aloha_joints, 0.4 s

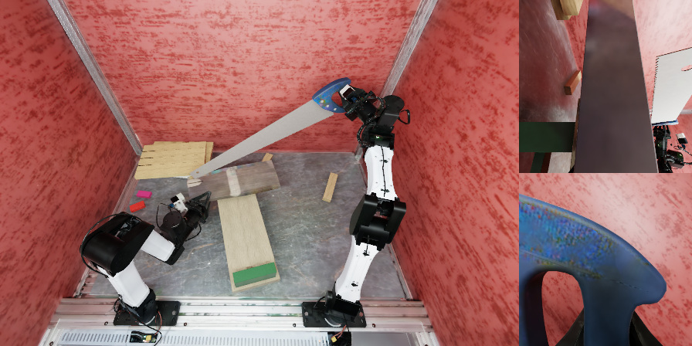R joints -16 120 121 13 -43 -38, 591 -351 463, 87 46 17, 19 -64 74, 28. L joints -23 102 19 82 1 -90, 371 138 145, 91 -42 0, 0 0 100, 19. Camera -124 -61 885, 64 0 -77, 1 -100 0
[-0.403, 1.773, 0.338, 1.433, 0.023, -1.578, 0.21, -0.281, 2.089, 2.107, 0.230, -0.752, -0.669, 0.31]

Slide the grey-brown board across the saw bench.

[-0.421, 1.705, 0.339, 1.476, -0.018, -1.595, 0.01, -0.200, 2.001, 1.948, 0.366, -0.582, -0.470, 0.00]
